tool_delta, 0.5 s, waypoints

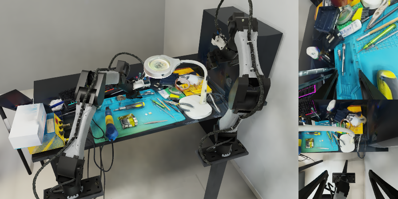R 291 535 930, -15 88 45, 95 0 32, 93. L -53 806 1115, 56 71 43, 17 41 -90, 47. Camera 854, 0 61 79, 100 0 0

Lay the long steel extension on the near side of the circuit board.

R500500500500500500501 L502497499501501500497
